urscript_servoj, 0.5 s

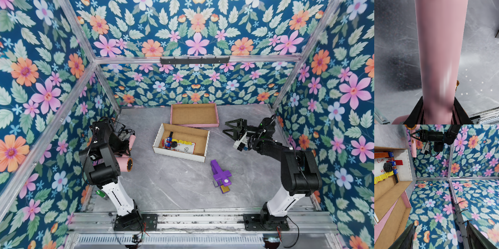R joints 0 100 52 55 -77 -85, 386 -138 237, 21 98 0, -1 0 100, 67. L joints 22 110 89 -75 12 26, 319 405 85, -6 -22 -97, -4 -97 22, 33. Camera -107 50 910, 61 1 -79, 0 -100 -2
servoj([-0.0047, 1.7366, 0.9131, 0.9580, -1.3411, -1.4751]) # right
rq_move(78) # right
servoj([0.3857, 1.9225, 1.5473, -1.3105, 0.2008, 0.4516]) # left
rq_move(168) # left

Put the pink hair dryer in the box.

rq_move(75) # right
servoj([0.1938, 1.8213, 1.5865, -1.3267, 0.2487, -0.0640]) # left
rq_move(255) # left
